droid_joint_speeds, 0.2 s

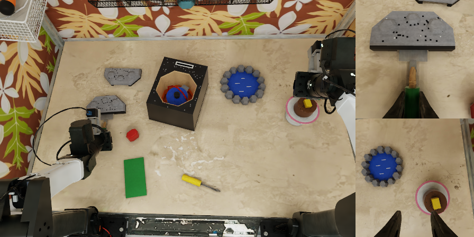R joints -3 90 83 -52 0 3, 396 -322 206, 50 -4 -86, -9 -100 0, 42. L joints 3 82 20 15 -1 -1, 316 322 21, 67 4 -74, 7 -100 0, 20. Camera 3 0 866, 40 6 -91, 3 -100 -5

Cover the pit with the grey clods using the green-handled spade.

[0.00, 0.00, 0.00, 0.00, 0.00, 0.00, 0.55, -0.02, -0.35, -0.07, -0.08, -0.06, -0.07, 1.00]
